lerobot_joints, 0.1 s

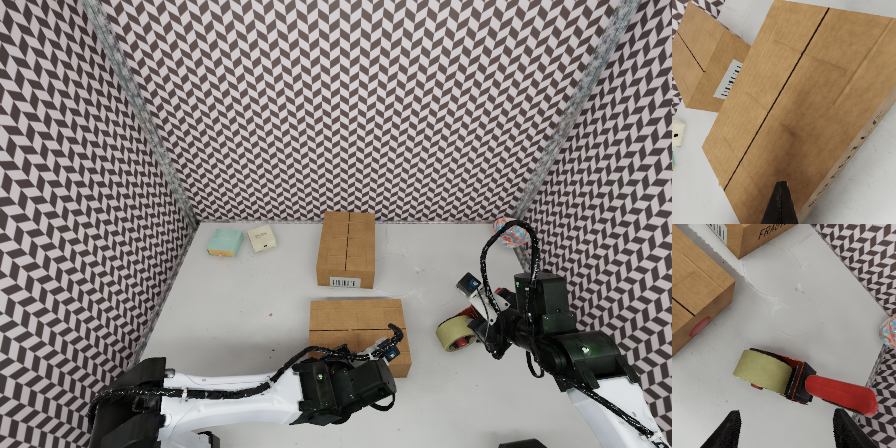R joints 9 51 58 -53 -3 -37, 256 -255 239, 66 15 -73, 59 -72 38, 59. L joints -74 86 56 -32 -42 -1, 203 11 140, 73 -16 -67, -64 -53 -56, 0. Camera -91 28 856, 70 3 -72, 2 -100 -1
{"right_j1.pos": 8.6, "right_j2.pos": 51.1, "right_j3.pos": 57.5, "right_j4.pos": -52.6, "right_j5.pos": -3.1, "right_j6.pos": -37.4, "right_grip.pos": 62, "left_j1.pos": -74.0, "left_j2.pos": 86.0, "left_j3.pos": 56.1, "left_j4.pos": -31.8, "left_j5.pos": -41.5, "left_j6.pos": -0.8, "left_grip.pos": 0}

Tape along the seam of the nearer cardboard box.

{"right_j1.pos": 22.1, "right_j2.pos": 73.1, "right_j3.pos": 74.1, "right_j4.pos": -74.0, "right_j5.pos": 16.6, "right_j6.pos": -48.3, "right_grip.pos": 63, "left_j1.pos": -74.0, "left_j2.pos": 86.0, "left_j3.pos": 56.1, "left_j4.pos": -31.8, "left_j5.pos": -41.5, "left_j6.pos": -0.8, "left_grip.pos": 1}
